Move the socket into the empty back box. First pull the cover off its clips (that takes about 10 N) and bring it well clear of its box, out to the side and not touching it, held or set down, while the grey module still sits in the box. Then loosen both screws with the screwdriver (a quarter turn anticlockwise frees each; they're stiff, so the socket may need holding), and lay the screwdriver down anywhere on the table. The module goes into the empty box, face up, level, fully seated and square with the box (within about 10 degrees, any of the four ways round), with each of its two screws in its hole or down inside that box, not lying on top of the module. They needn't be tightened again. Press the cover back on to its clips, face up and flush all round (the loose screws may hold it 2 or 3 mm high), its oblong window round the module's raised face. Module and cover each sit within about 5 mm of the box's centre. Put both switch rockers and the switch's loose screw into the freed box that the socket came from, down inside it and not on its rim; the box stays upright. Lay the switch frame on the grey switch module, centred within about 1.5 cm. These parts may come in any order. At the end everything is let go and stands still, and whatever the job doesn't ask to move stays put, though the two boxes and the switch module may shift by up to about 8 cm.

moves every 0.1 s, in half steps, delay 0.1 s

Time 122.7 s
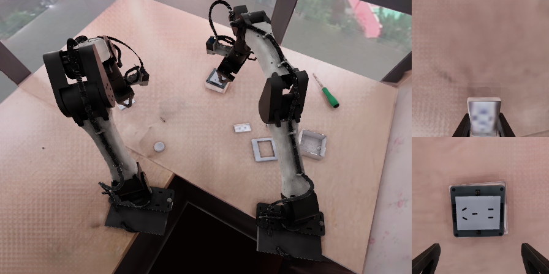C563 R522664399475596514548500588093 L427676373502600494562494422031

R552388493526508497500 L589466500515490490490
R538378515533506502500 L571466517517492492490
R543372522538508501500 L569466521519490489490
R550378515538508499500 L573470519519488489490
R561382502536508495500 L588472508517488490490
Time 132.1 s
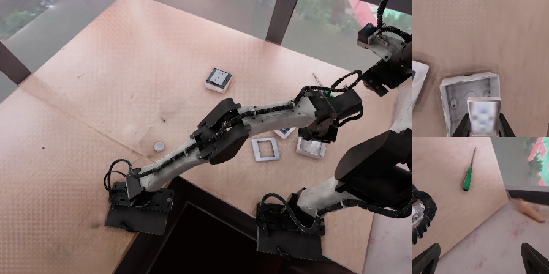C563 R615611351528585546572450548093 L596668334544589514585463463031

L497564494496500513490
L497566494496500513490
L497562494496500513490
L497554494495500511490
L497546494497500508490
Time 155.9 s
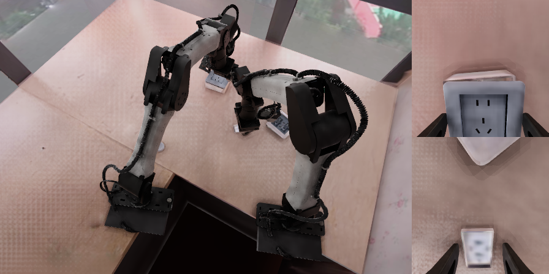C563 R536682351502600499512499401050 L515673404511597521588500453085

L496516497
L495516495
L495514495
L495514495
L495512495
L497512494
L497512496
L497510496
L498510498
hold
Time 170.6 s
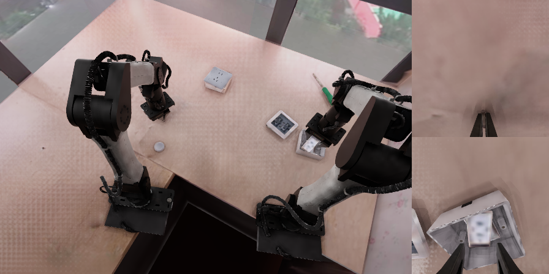C563 R593673332499600498572499430036 L459683361500600500580500560004

R505450505506500497500
R503456504506500497500
R503460504506500497500
R503462506508500497500
R505462507508500497500
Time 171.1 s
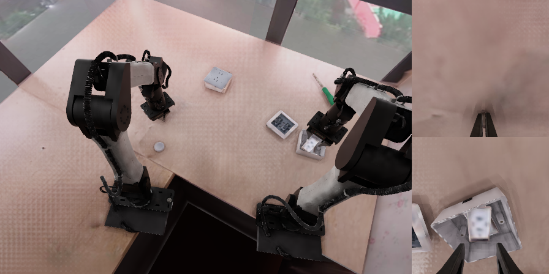C563 R593672332499600497572499430036 L459683361500600500580500560004

R505462507508500497500
R505468507506500497500
R503480504
R500494498
hold
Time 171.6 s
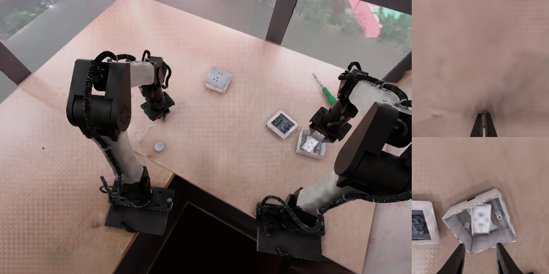C563 R594667333500600500572500430036 L459683361500600500580500560004

hold
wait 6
R504488501504500497500 L500476498
R508476501505500495500 L500450498
R510464499507500495500 L521440493500504498496
R512456498509500493500 L543428502505510493496
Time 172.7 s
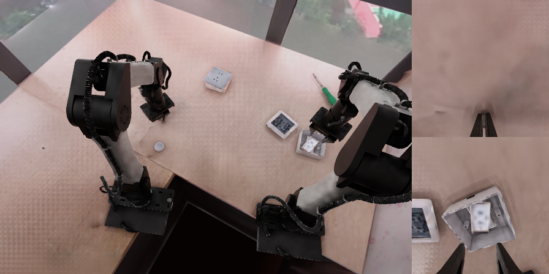C563 R594665333501600502572501430036 L459683357500600494580504560004

R515456494509500493500 L572428511515514490496
R519458489507500491500 L588430512520516487496
R522458487505500491500 L598434511522516485496
R519470489503498492500 L573442517519508487496
R519470489503498492500 L573446517518506485496
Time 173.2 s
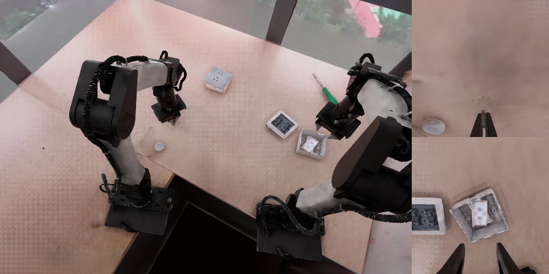C563 R596657333505600509571503429036 L473679353502600494587501549004

R520470487503498492500 L581446517520508485496
R525462489503498490500 L597444517522512483496
R523468491503498490500 L584444521522510483496
R521470491503496490500 L584442525524506481496
R523472489503496490500 L590444526524508481496
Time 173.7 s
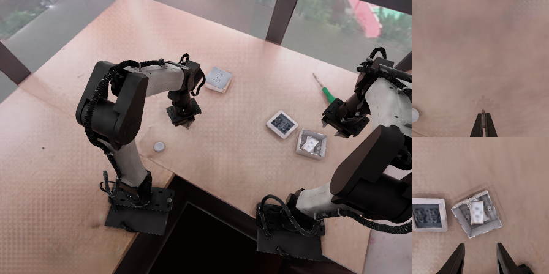C563 R597652333507599512571503429036 L485678350504600493591499541004

R527466488502498488500 L608442526525510478496
R523470491502498488500 L593444530525508478496
R523470491502498488500 L593448528523508479496
R523472489503496490500 L596452526521508479496
R527468490504498487500 L614450523523512477496
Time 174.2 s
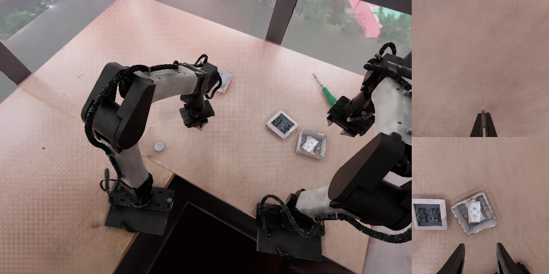C563 R600647331510598514571503429036 L498675347508600497594494533004

R523472493503498490500 L598456525521510479496
R521472493503498490500 L596460524519508477496
R523472493503498490500 L600458523519508477496
R525468491504498487500 L618456521521512475496
R521474491505498489500 L602454521519510477496
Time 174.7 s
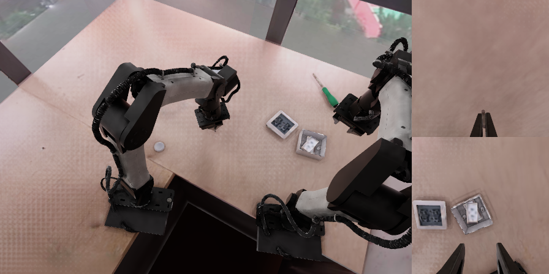C563 R602642331513598517570503429036 L512675345512599499597489523004

R521472493504496487500 L602454521519510475496
R523470493502498488500 L606452520519512475496
R526466495504498487500 L619452516521514475496
R524470495504498487500 L607454514519514477496
R523470493504498487500 L607452514519514475496
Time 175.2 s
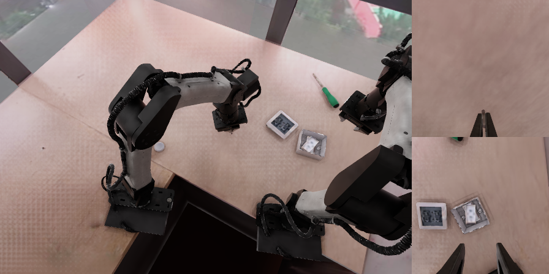C563 R604637330516597520571503429036 L527674342516599501598484512004

R525470491502498488500 L609450516521514475496
R529464492504498487500 L623448514523518475496
R525470493504498487500 L609450514521516475496
R523470493504498487500 L609448514521518475496
R523468493504498487500 L609448516521520477496
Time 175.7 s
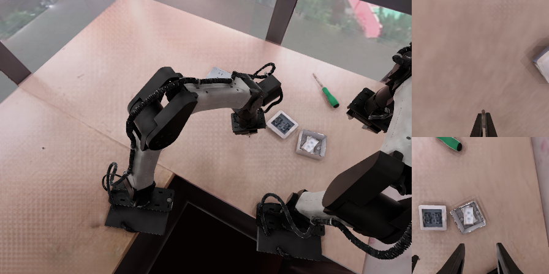C563 R606633329518596523571503429036 L540673339521598502598479501004

R527462494506498487500 L623446512525526474496
R524468495504498487500 L604448508523524477496
R524466495504498487500 L600448507525528478496
R523464493504498487500 L607446512527530478496
R527462492506498487500 L613444515529532478496
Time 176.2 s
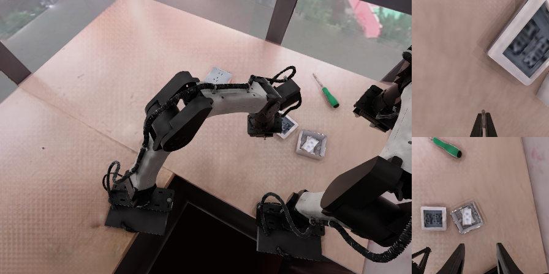C563 R608627328521594525571503429036 L555672337526596504596474486004

R527460494508498487500 L616444509532538480496
R527458492508498487500 L616444505532542482496
R522464497507498489500 L596446509530536482496
R522462497507498489500 L590448506530538484496
R522462497509496489500 L587448505532542486496
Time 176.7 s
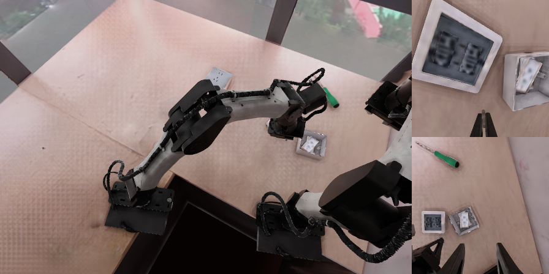C563 R611621326526592528570502429036 L572671335532594506588472463004

R524460497509496489500 L598448505536550485496
R522462497509496489500 L593448502537550487496
R516470502507496489500 L567450505531540488496
R514472502507496491500 L557452506531536490496
R514474502505496493500 L552452509529534490496
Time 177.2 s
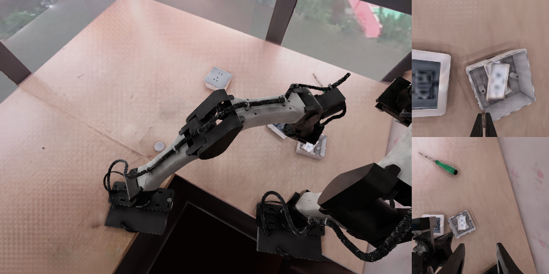C563 R614616325530590530570501429036 L584671333536593507575476438004

R516472502507498493500 L556452511529534488496
R515480504505496493500 L548452510524526487496
R513486504503496496500 L541456509520518487496
R513486506503496496500 L542456511519512487496
R515484506503496496500 L546458510518510485496
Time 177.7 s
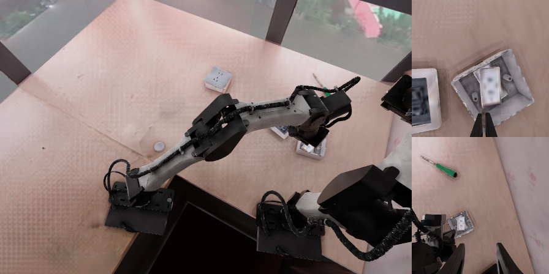C563 R615613324532589532570501428036 L588672333536593508566481427004

R515486508 L545460508516510486496
R515488508 L543460506516508486496
R515492510 L543456508516508484496
R515498510 L538452511514506484496
R516504512 L536448511514504484496
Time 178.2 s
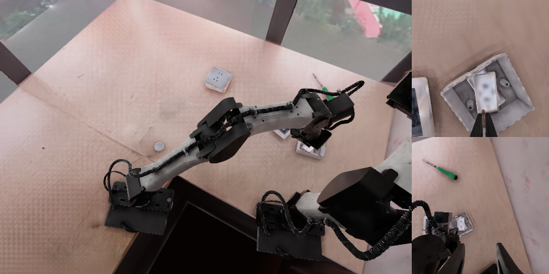C563 R615609323533588533570501429036 L590674332536593508563482424004

R516506512 L536446513514502484496
R516504514 L534448512514502484496
R516504514 L532448512512502484496
R514502512 L527456508510502487496
R510500511 L521464507509502489496
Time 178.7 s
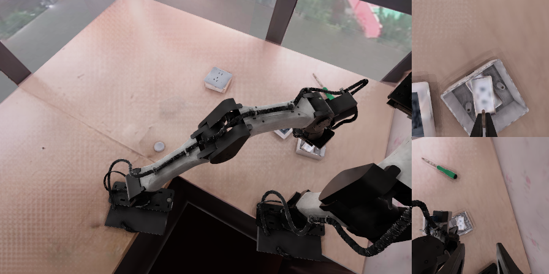C563 R616611324531590532571500429036 L593671333539591511562483423004

R509496509 L515476506505500491496
R507494507 L509484505503500494496
R507494507 L509486505503500494496
R507496507 L506486503
R505496505 L504488501
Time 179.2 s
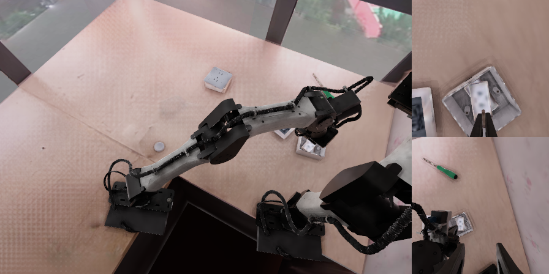C563 R617610324532589533571500430036 L594669334541590513561483422004

R503498504 L500492500
L498492500
L498494498
L496494499
L496494499
